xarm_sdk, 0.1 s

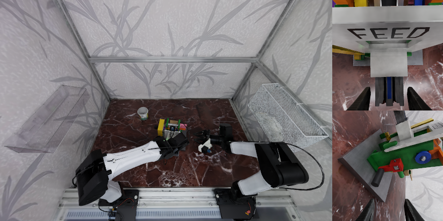R 307 -134 97, 32 89 -33, 43 18 89, 44. L 234 31 124, 48 -9 -87, -18 -98 0, 53. Camera -51 61 800, 64 -1 -77, -1 -100 0
right.set_servo_cartesian([307.1, -133.9, 97.2, 110.5, -18.7, 153.4])
right.set_gripper_position(396)
left.set_servo_cartesian([234.0, 31.4, 124.2, 179.7, -29.2, -10.4])
left.set_gripper_position(480)

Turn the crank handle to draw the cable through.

right.set_servo_cartesian([306.9, -133.8, 97.0, 110.5, -18.7, 153.4])
right.set_gripper_position(399)
left.set_servo_cartesian([233.3, 31.6, 125.9, 179.7, -29.7, -10.2])
left.set_gripper_position(488)
